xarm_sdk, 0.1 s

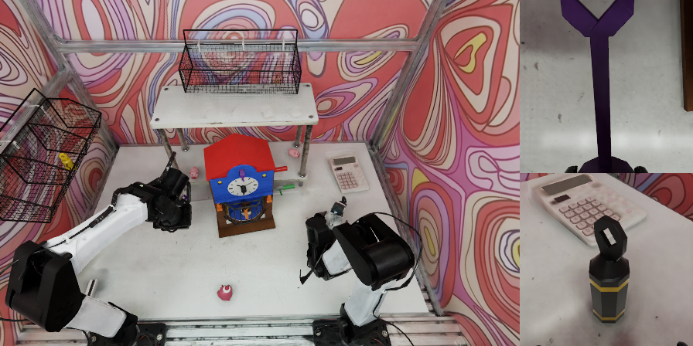R 334 -317 54, 80 -50 -34, -53 -85 0, 68. L 289 180 122, 24 -5 -97, 5 -100 7, 29. Camera -123 -58 873, 63 -1 -78, -2 -100 -1
right.set_servo_cartesian([334.3, -317.3, 53.7, 179.6, -70.4, -31.6])
right.set_gripper_position(670)
left.set_servo_cartesian([288.7, 180.0, 121.5, 176.1, -13.8, 3.9])
left.set_gripper_position(288)

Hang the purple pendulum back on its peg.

right.set_servo_cartesian([334.3, -317.4, 53.9, 179.6, -70.4, -31.6])
right.set_gripper_position(672)
left.set_servo_cartesian([250.3, 187.6, 183.4, 173.4, -29.2, 5.7])
left.set_gripper_position(0)
